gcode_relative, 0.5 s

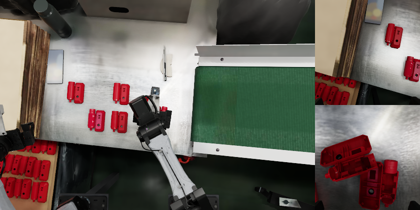R 376 -63 105, 33 -3 -94, -14 -99 -2, 94. L 308 368 294, 49 9 -87, 17 -98 -1, 94. Camera 286 -92 1083, 12 1 -99, 0 -100 -1

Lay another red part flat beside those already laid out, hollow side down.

T1 G91 G1 X-33.6 Y-5.8 Z-2.2 A-0.2 B0.6 C-1.6 S94.4
T2 G91 G1 X0.0 Y0.0 Z0.0 A0.0 B0.0 C0.0 S94.3
